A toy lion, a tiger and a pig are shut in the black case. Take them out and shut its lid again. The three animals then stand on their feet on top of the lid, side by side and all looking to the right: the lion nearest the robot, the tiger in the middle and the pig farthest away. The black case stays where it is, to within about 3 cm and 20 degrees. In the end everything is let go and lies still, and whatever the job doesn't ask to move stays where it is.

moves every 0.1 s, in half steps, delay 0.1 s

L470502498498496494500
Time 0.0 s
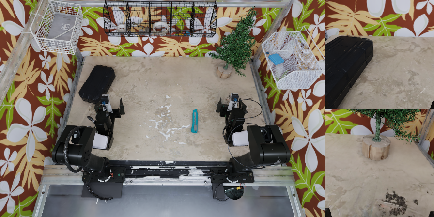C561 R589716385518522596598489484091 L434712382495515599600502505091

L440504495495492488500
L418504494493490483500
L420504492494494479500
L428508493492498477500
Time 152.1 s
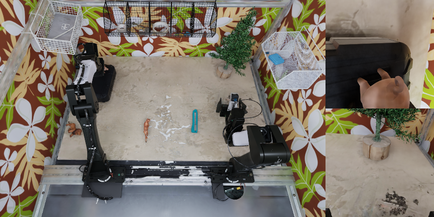C561 R589717385518522596598489484091 L406723440485584551503448586041

L498462504504500500511
L498448500504500500506
L500436498
L503424490506500500500
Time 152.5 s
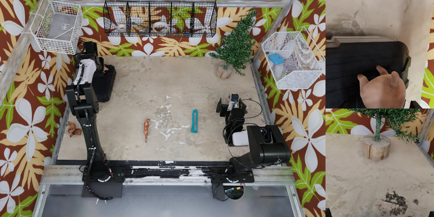C561 R589717385518522596598489484091 L406720439485585550503450586051

L506416480508500501500
L513406463508500501500
L516400451510500501500
L515426461508500501500
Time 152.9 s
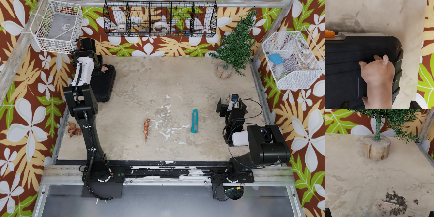C561 R589717385518522596598489484091 L407710434485585551503449586051

L510456481506500500500
L504482498
hold
hold
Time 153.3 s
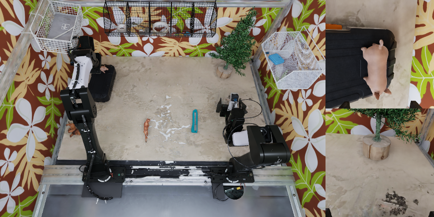C561 R589717385518522596598489484091 L408705432485584552503448585051

L502496502
L502496502
L500494504
L500490504
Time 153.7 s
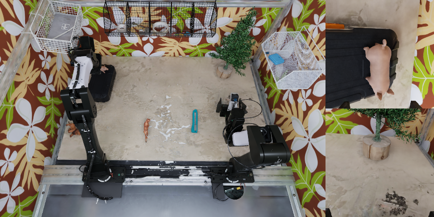C561 R589717385518522596598489484091 L409706431485585551503449586051

L500490506
L500490506
L500490504
L500492502
L500492502
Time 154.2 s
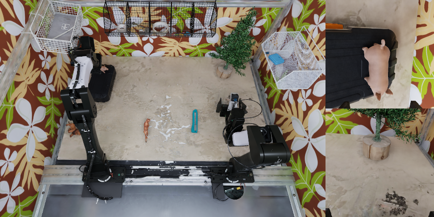C561 R589717385518522596598489484091 L409706432485584552503448585051

L500494500
L500494500
L500494500
hold
